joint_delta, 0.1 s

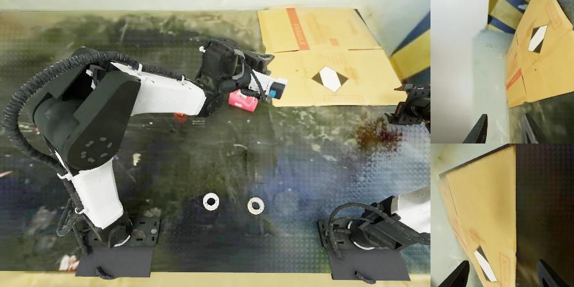R joints -38 106 54 7 -24 68, 400 -530 51, 76 -7 -64, -64 6 -77, 75. L joints -40 112 67 36 14 82, 412 -84 191, 59 -80 -15, -22 2 -98, 40. Camera -41 54 567, 48 2 -88, 1 -100 -1

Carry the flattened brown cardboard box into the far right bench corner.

R487418509422491464501 L500500500500500500501
